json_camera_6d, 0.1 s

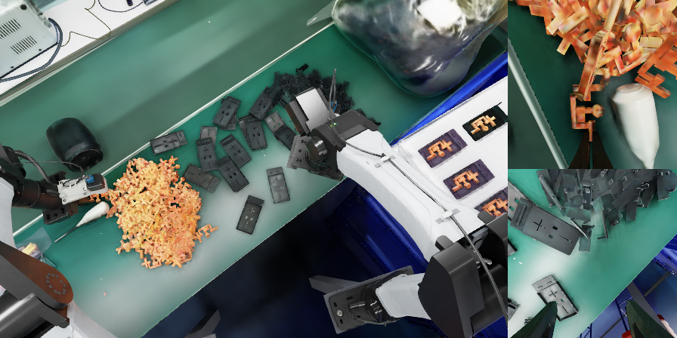R 134 -15 723, 5 12 99, 96 26 -8, 67. L -405 78 776, 26 20 94, 32 90 -28, 5. Camera 779, 0 -28 -96
{"right": {"position": [0.134, -0.015, 0.723], "rotation": [0.269, -0.958, 0.104, 0.962, 0.261, -0.085], "gripper": 0.067}, "left": {"position": [-0.405, 0.078, 0.776], "rotation": [0.910, -0.377, -0.171, 0.321, 0.905, -0.280], "gripper": 0.005}}

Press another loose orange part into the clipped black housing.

{"right": {"position": [0.134, -0.015, 0.724], "rotation": [0.269, -0.958, 0.103, 0.962, 0.261, -0.086], "gripper": 0.068}, "left": {"position": [-0.423, 0.085, 0.772], "rotation": [0.897, -0.416, -0.149, 0.367, 0.889, -0.273], "gripper": 0.002}}
